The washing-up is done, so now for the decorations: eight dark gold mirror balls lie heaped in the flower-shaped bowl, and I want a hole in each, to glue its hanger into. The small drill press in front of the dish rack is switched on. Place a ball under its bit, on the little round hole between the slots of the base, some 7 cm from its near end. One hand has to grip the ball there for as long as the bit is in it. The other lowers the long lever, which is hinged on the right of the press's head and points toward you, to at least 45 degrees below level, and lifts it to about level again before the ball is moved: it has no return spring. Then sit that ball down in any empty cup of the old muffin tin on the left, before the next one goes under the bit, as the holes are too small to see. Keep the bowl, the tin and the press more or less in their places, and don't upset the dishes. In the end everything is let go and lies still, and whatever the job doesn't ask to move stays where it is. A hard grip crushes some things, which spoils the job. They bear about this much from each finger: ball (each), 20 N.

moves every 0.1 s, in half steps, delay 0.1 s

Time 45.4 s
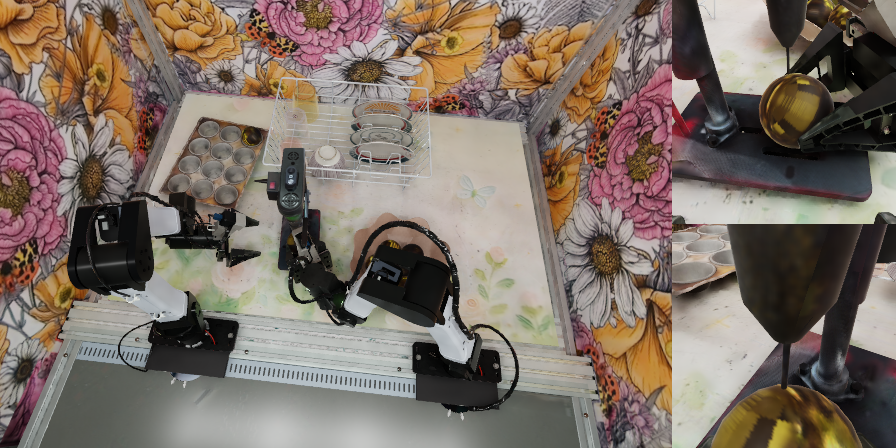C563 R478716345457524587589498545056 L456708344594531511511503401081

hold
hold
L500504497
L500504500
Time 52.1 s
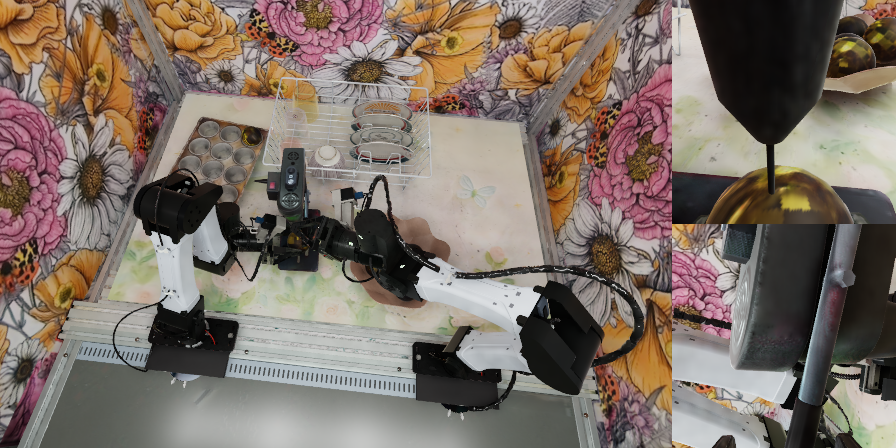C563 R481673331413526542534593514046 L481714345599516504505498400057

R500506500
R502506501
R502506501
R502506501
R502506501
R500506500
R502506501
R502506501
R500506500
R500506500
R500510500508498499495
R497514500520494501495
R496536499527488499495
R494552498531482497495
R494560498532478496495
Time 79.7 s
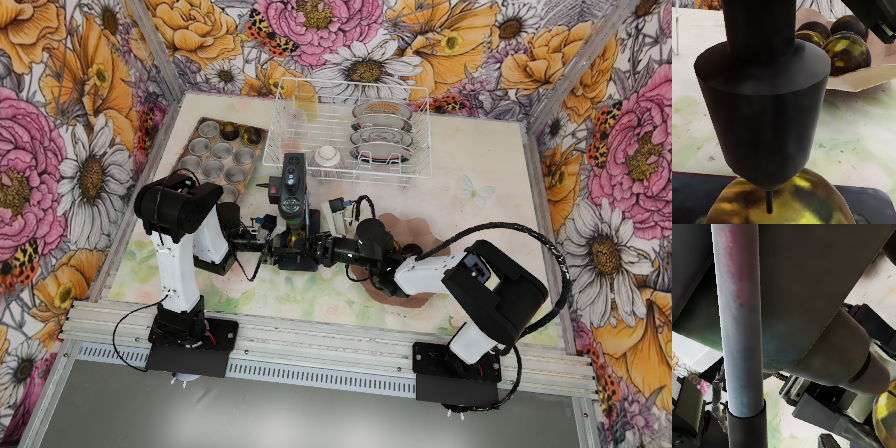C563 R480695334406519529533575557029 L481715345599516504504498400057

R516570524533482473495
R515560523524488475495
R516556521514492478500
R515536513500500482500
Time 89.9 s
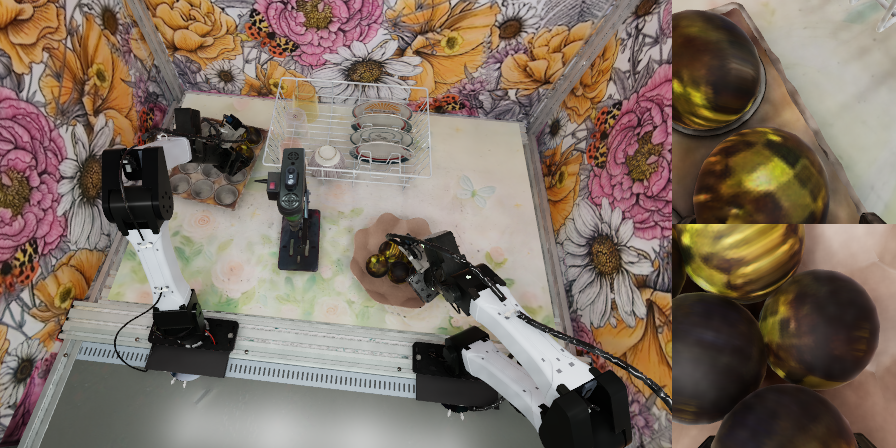C563 R555712321491590543579480558056 L434716414551572547571495430068

R453420512522506527500 L480376475521524481500
R446416514524506528500 L482380472521522481500
R453430512519506524500 L495410475516520485500
R468444512514508517500 L507436480512516489500
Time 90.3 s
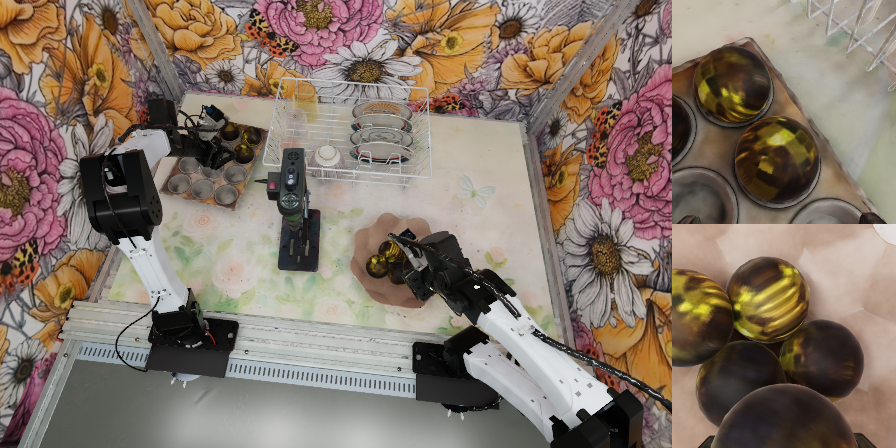C563 R548702322481584552580483557056 L428704412558566547567495426068

R481456513512508513500 L514454486509512492500
R484460513512508510500 L515460492510510495500
R484460513512506510500 L514458493510508495500
R483458514514506512500 L512458495510508495500
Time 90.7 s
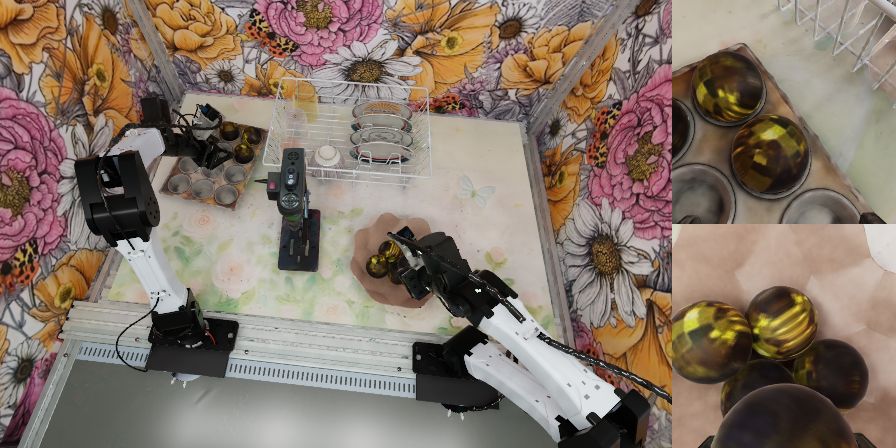C563 R545699322478581554582485555056 L428702410561565546564494424068

R483456517514506512500 L510462498511506496500
R483456517514504512500 L507470501508504496500
R486458517512504510500 L504486501
R489462517511504509500
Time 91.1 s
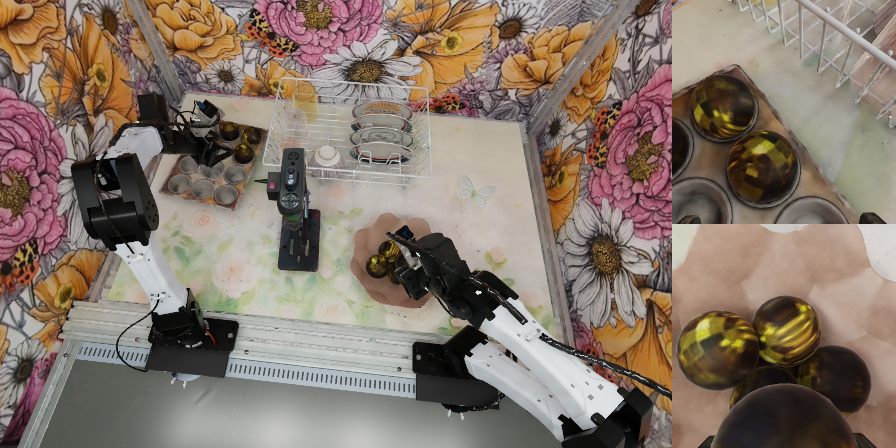C563 R544697322477580556583486554056 L429697410563561547562496422068

R490466515512504508500
R491468513512504508500 L499504502
R491470513510502506500 L499504502
R493470515509502508500 L499504502
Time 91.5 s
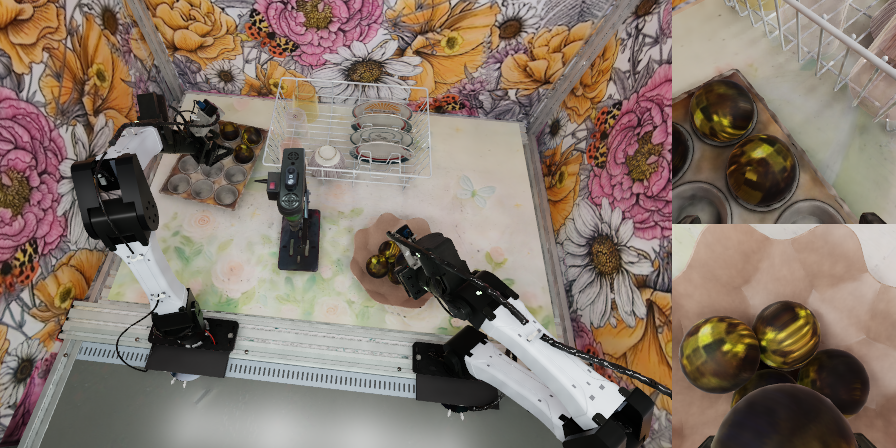C563 R543696322477579557583486554056 L429696410564561547562496421068

R494474513508502506500 L499504502
R494482510506502505500 L499504502
R496492505 L499504502
L499504502
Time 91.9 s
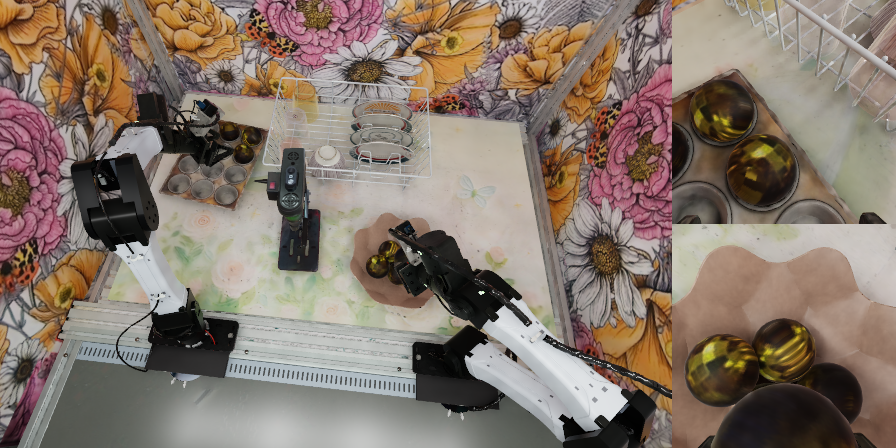C563 R542693324475576560584486553056 L429696410564561547562496421068

L499504502
L499504502
L499504502
R488494508507504504500 L505504488503504500514
R473488516516508509500 L514504475504510498514
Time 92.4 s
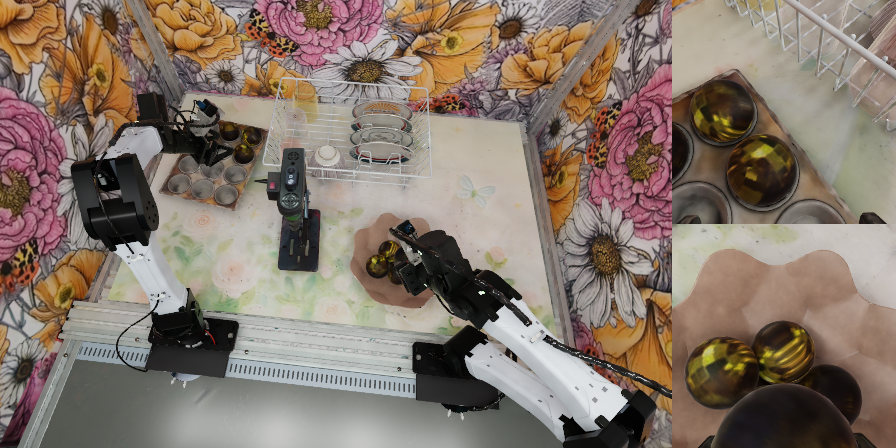C563 R542693324475576560584486552056 L429696410564561547562496421071

R448488518524510515500 L523510448505518494508
R432494518527510518500 L532510428506522490500
R423506513528512519500 L537504416509526489500
R424512512527514518500 L538498415512526489500
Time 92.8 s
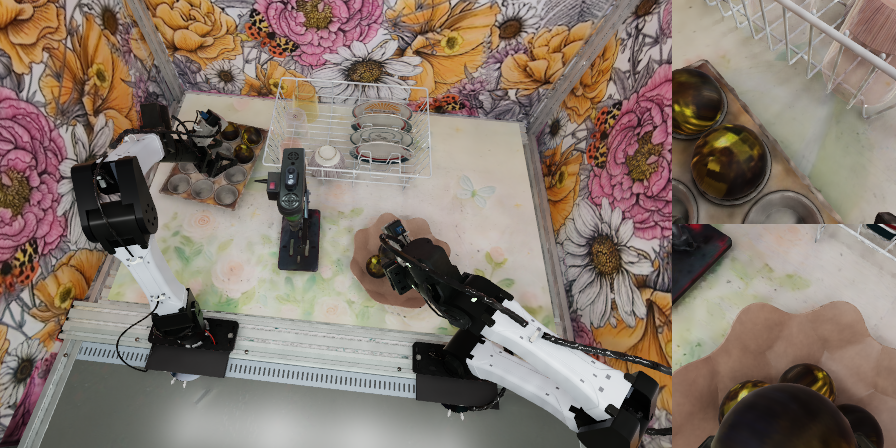C563 R532689325469565569585487551056 L432700403568560542556494418081

R424510512528516519500 L538498415513526488500
R426502513532518522500 L540502413512526486500
R426504510532520522500 L540506413512526486500
R427502506532520522500 L540506413511526483500
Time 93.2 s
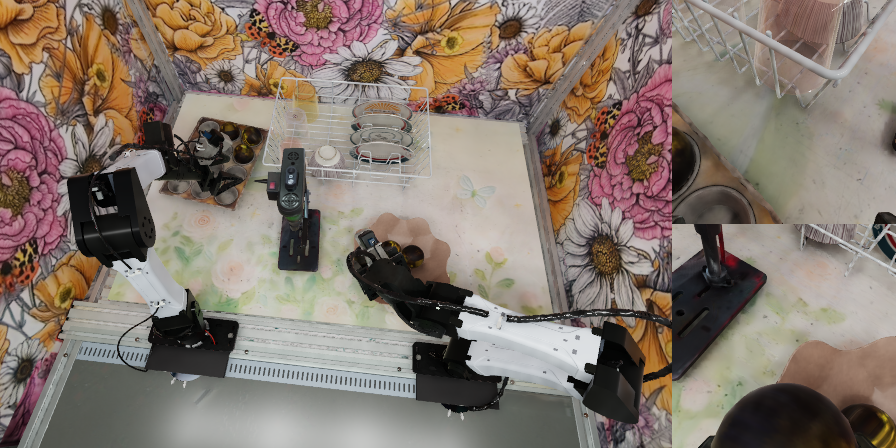C563 R517692324466555576586486549056 L438701390576554536546495412081

R429508503529520522500 L538506412511526483500
R432514503529520522500 L540506410511526483500
R434520504527518521500 L541506409511524483500
R434522504526518522500 L542508407510524482500
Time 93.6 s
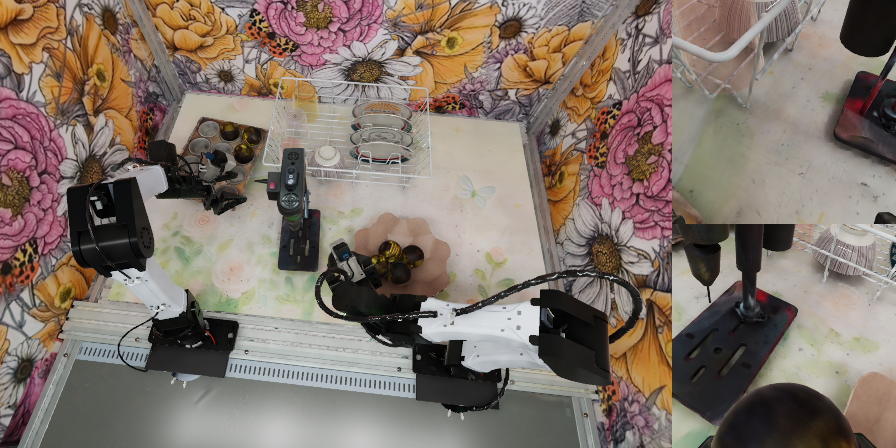C563 R503696323466543584589486544056 L443703377582548530536496407081

R433522511523514522500 L541508409510524482500
R428518517522510524500 L541508409510524482500
R449500517519508521500 L531502432507518485500
R454504524516502519500 L534502429506516484500
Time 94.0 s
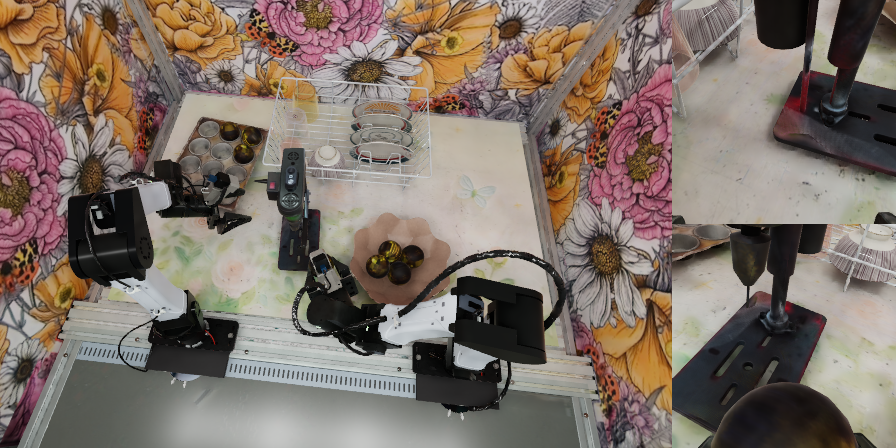C563 R492704324467534588591488539056 L447705365587542524526499404081

R453512531514498517500 L535502425506518484500
R450530547510492513500 L541510406504520483500
R452536556507488511500 L539510407503520481500
R467518542505488510500 L528504430501514483500
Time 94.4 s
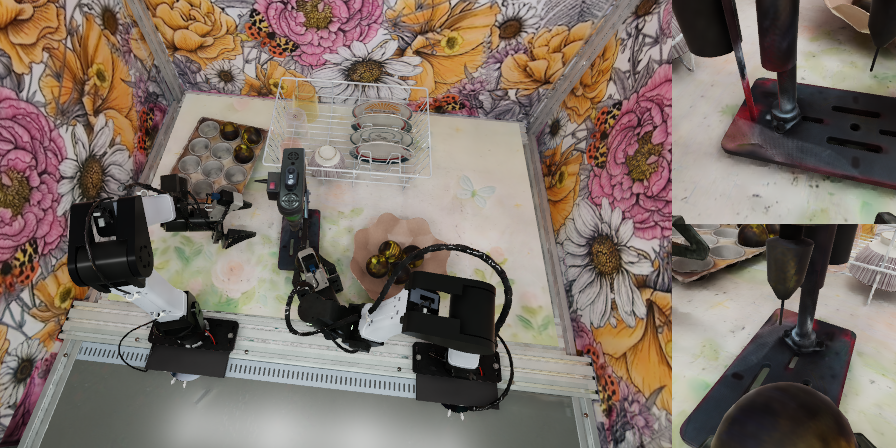C563 R485709329465527590592492538056 L452707355591537518518503402081

R466510537504484508500 L524502444499512486500
R470510532502482507500 L520500452498510487500
R476520535500484503500 L519502450496508489500
R486524532499486502500 L514500459493506489500
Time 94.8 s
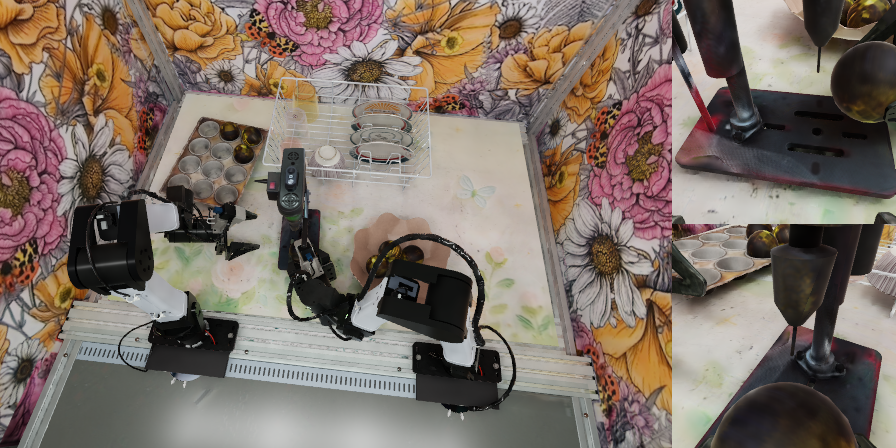C563 R481710336460523589591497542056 L455708348593534514513504401081

R488524524498486499500 L510498469494504492500
R490520518498488499500 L508496478494502492500
R490518515498488499500 L508496478491502492500
R492518509498490499500 L508498478491502492500
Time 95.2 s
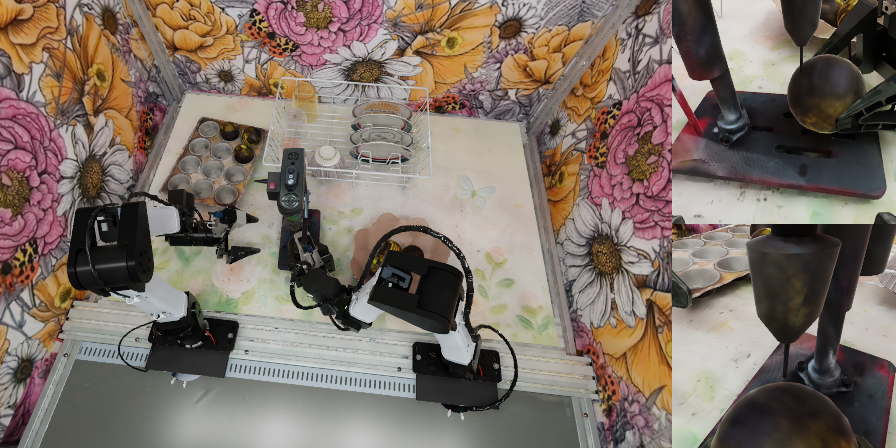C563 R480712341456523587589499545056 L455708346594533513512506401081

R495518509500492497500 L508498478491502492500
R498520512500494497500 L506498481492502494500
R498520514500494497500 L504498485493500496500
R500518513500494497500 L502500491494500498500
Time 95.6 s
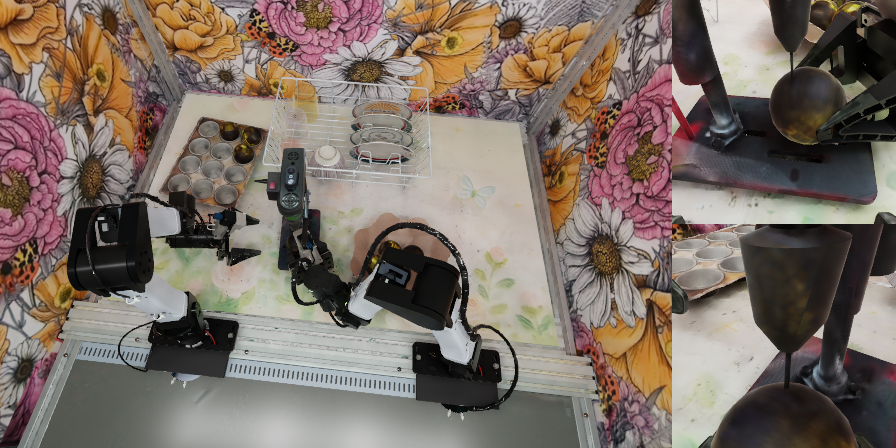C563 R479714343454523586588500547056 L456708345594531512511504401081

R499514507500494497500 L502500494
R499512502500494497500
R498512499498496496500
R500514500
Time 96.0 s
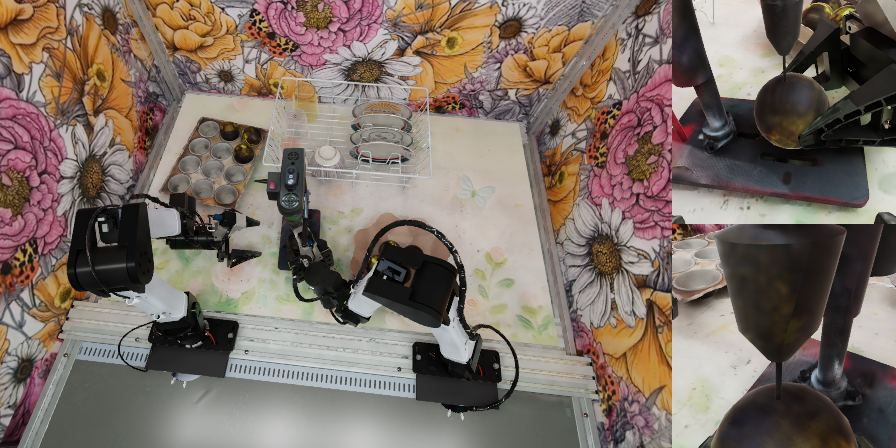C563 R479714344454523586588500548056 L456707344595530511511503401081

R501514498
R503514500
R503512500
R503508500
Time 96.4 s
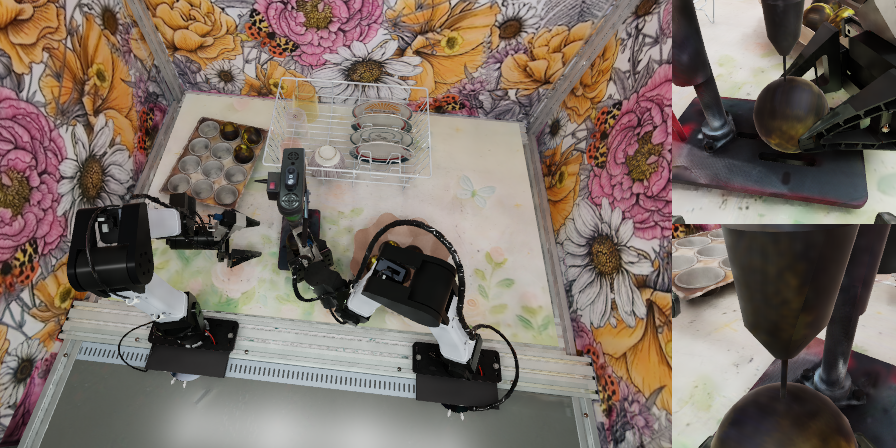C563 R478715344453524585587500549056 L456707344595530511511502401081

R504506498
R504506498
R504506498
R504504498
R504504498
R503504500
R503504500
R504504498
R504504498
R503504500
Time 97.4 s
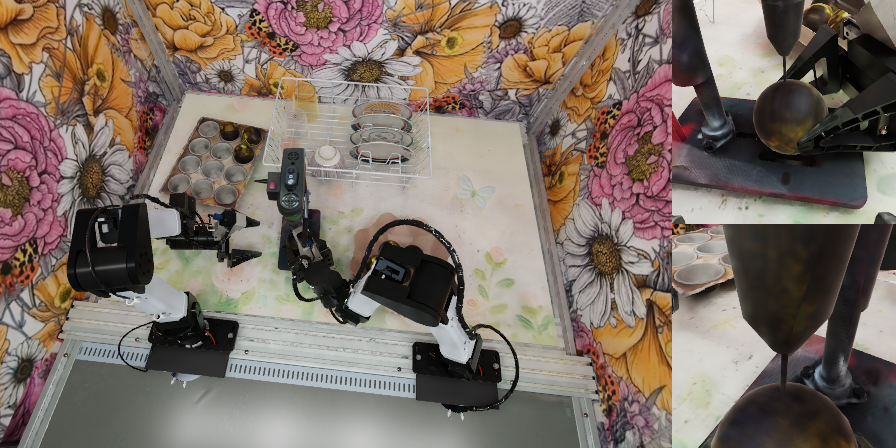C563 R478715344453524585587499549056 L456707344595530511511502401081

hold
hold
hold
R500500500500500500528
R500500500500500500528
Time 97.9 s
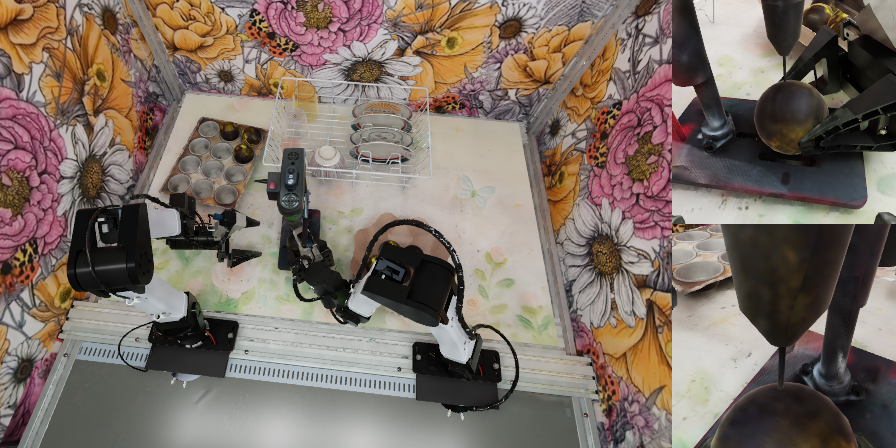C563 R479715344453525585587499549062 L456707344595530511511502401081

R500500500500500500516
hold
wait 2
R508494491495504509500 L506502508503500497500
R517486480492508519500 L513504516505500494500
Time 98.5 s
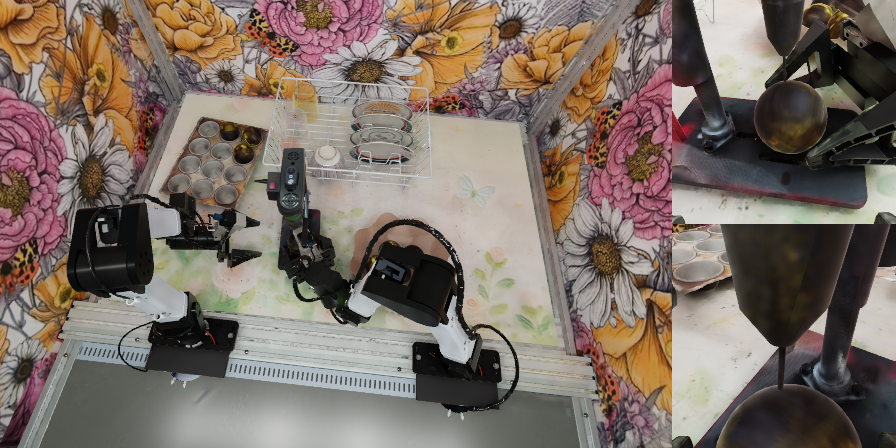C563 R479716344453525585587499549083 L457707344595530511511502401081

R524472463484510531500 L524506515508500491500
R524448450481514541500 L531506516506500487500
R515418445477512552495 L537504515504502485500
R514408446476510553495 L537500521506504484500
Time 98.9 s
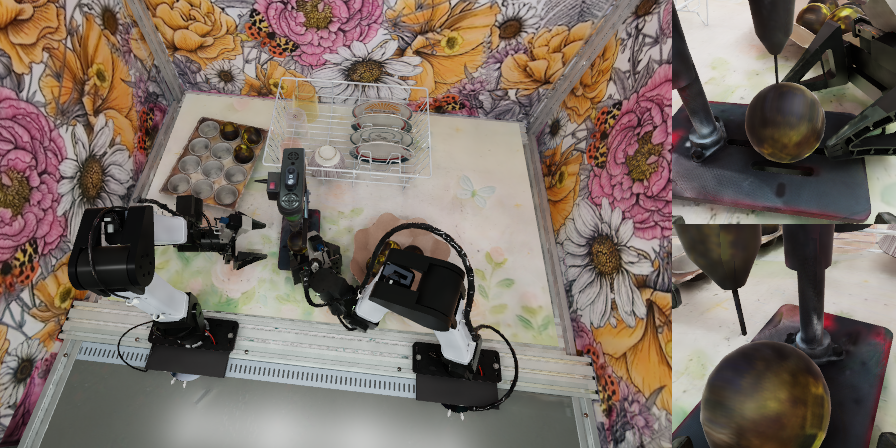C563 R483715339454528584589511545083 L460710343596528510510502401081

R520416452470504551500 L535496524506504484500
R523428451467496545500 L536494523504504485500
R529434456464488543500 L539490522505502488500
R532436456463480540500 L542490522506502490500
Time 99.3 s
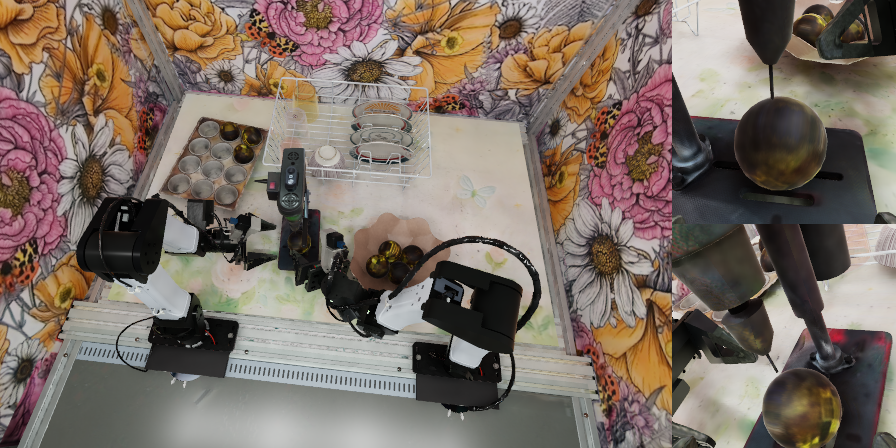C563 R486701332448525582583539541079 L467712343597523507507500400081

R540442463463478540500 L544492522505500491500
R547448469463478537500 L546496526506498492500
R545452472463476534500 L545498528507496495500
R537452471463474534500 L541498529508492496500
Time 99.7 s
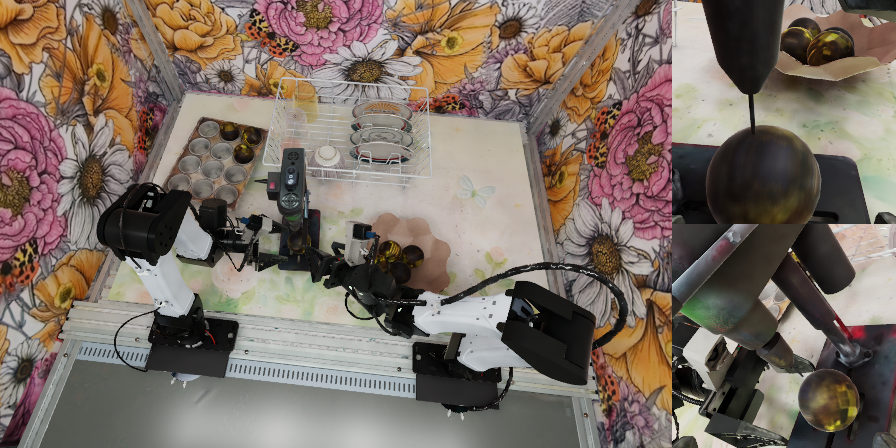C563 R494689329437523574568562539079 L474713342598518501502496400081

R514444475462472533500 L534498529511490496500
R492438475460470532500 L526500528511490496500
R480456478469474521500 L516498527510490498500
R455438485474474525500 L513498524510490498495
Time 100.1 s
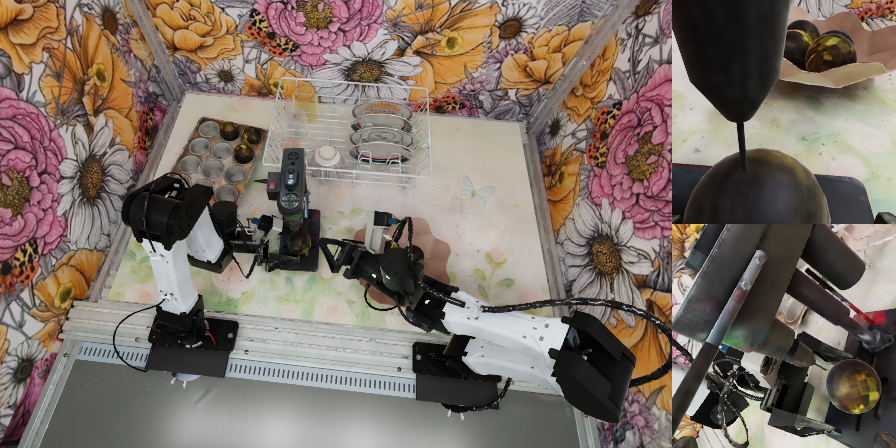C563 R499681328427524565554578532079 L480714342599517500501495400081

R445432490475476526500 L510500522508490499495
R446432496479478524500 L509504521507492501495
R446444502480482520500 L504502520508492499495
R451462503481484516500 L503500521508492499495
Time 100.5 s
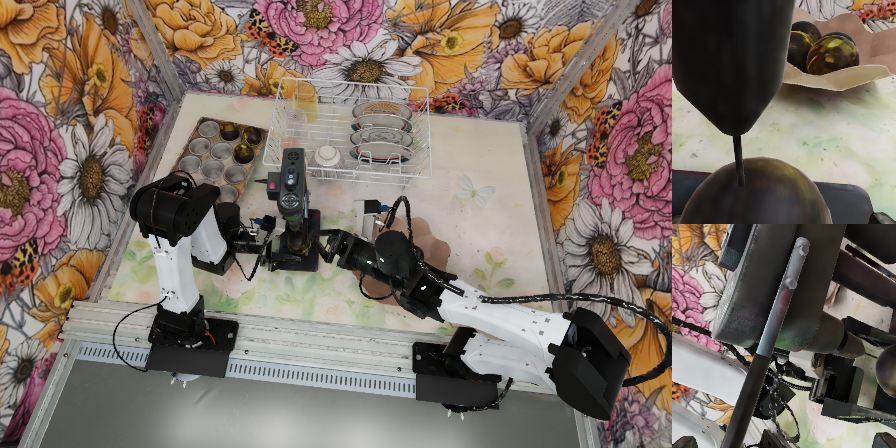C563 R492675328420524554544586525079 L481715342599516500501494400075

R452472504484486513500 L502500523508492499495
R461472503487486512500 L502500520508492499495
R469470503492490512495 L502500520510492501495
R473470504495492512495 L502500520507492501495
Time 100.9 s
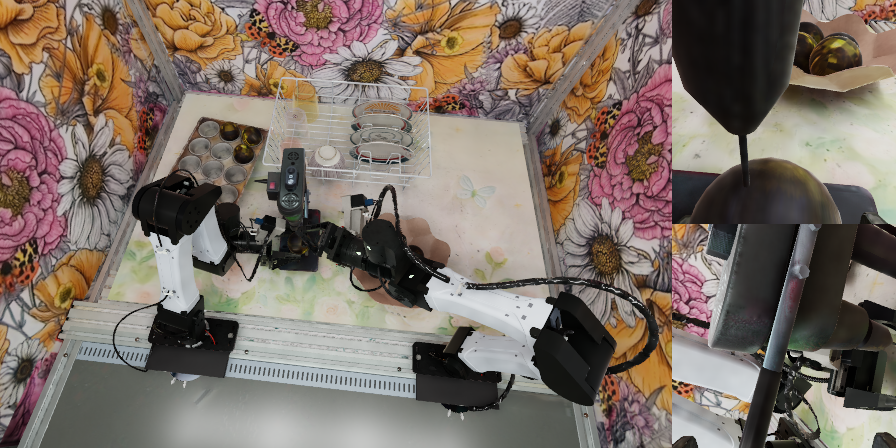C563 R486676329416528547541590518078 L481715343599516501502495400068

R476470503499494510495 L501496514507494501495
R478470505501494511495 L501498508504498501495
R478466507502494513495 L500500503503500500495
R478462507502494513495 L500500500500500500495
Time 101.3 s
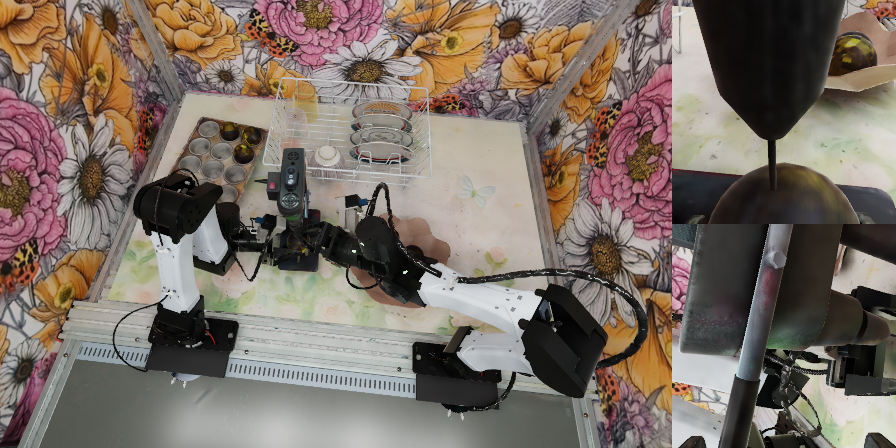C563 R484680329416531544541590514071 L481715345599516505505498400061

R481456507505496512495 L500500497500500500495
R485454505507498514495 L500500497500500500495
R488454505508498512495
R489456504508498512495
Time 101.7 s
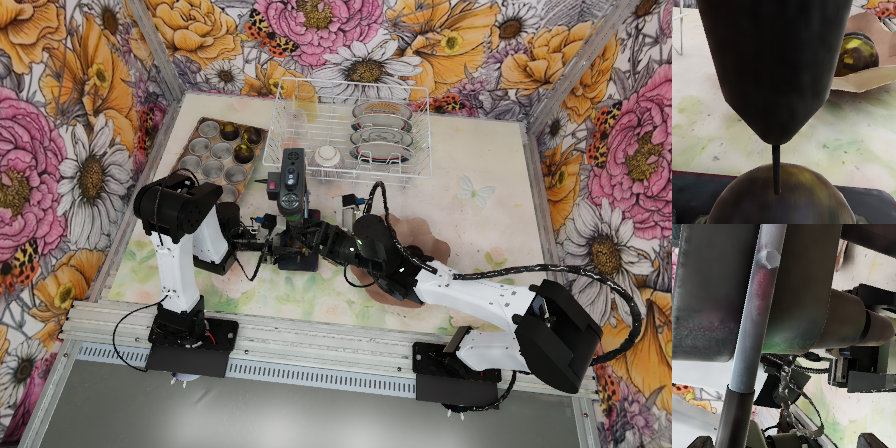C563 R483680330415531543540591513064 L481714345599516505505498400057

R489458504507498511495
R489460504507498511495 L500502497497500500508
R490462502506498508495
R493470502506498508495
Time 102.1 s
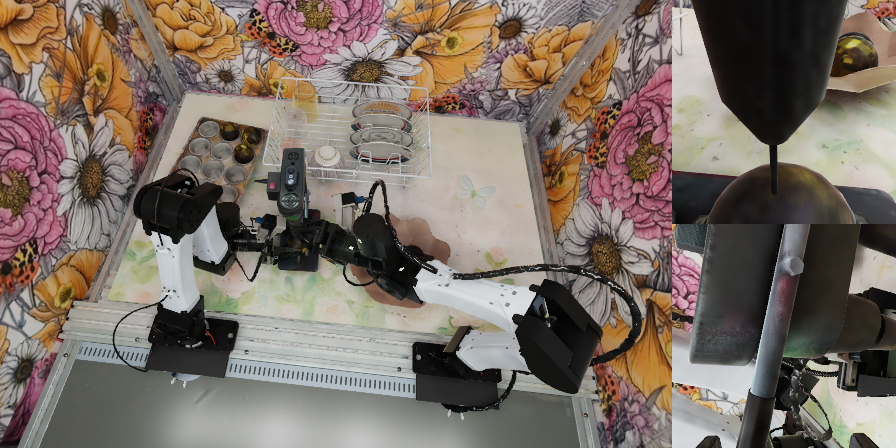C563 R482677331414528543537592515057 L481714345599516505505499400057

R497482500505498504495
R498492499502500501495
R501496498502500501495
R501496498502500501495
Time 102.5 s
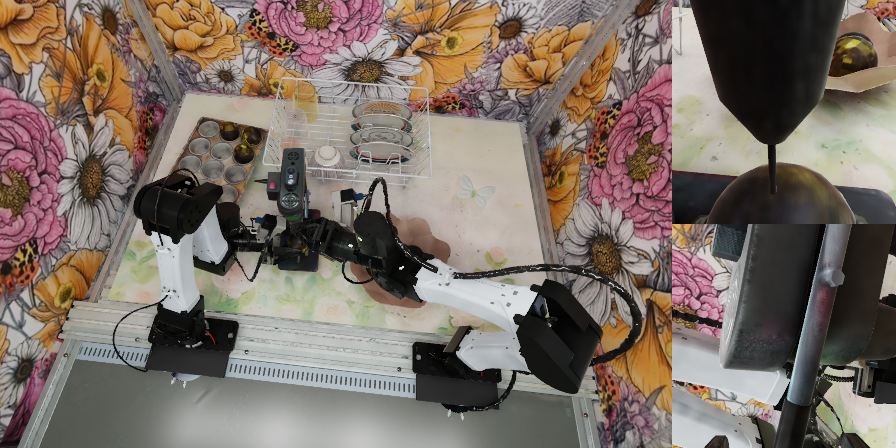C563 R481675331413526543536592516051 L481714345599516505505498400057

R501496498500500500495
hold
hold
hold
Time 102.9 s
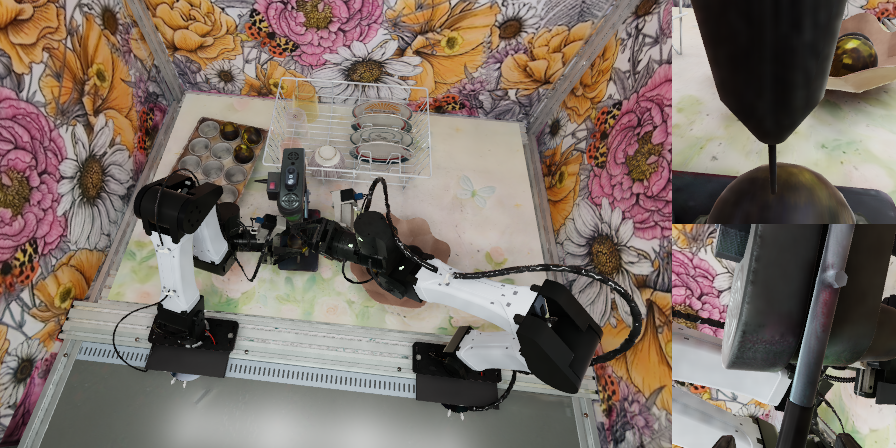C563 R481675331413526543535592517046 L481714345599516505505498400057

hold
hold
hold
R500504500
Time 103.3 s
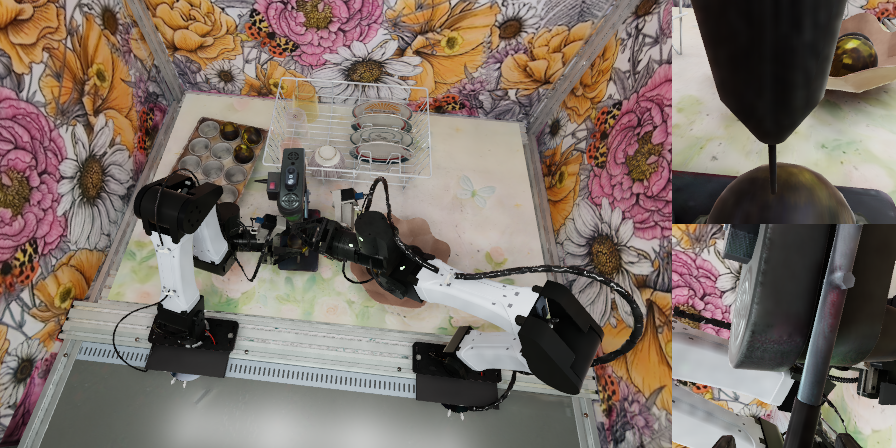C563 R481674331413525543535592517046 L481714345599516505505498400057

R500506500
R500504500
hold
R498508499509496502495
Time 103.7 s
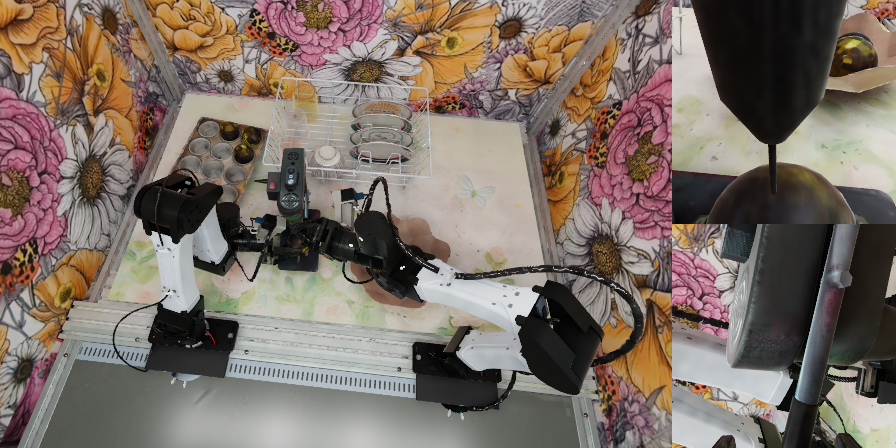C563 R481674331413526543535592517046 L481714345599516505505498400057

R494512498519490503495
R494532498527484502495
R498562499529482496495
R501586498531480492495
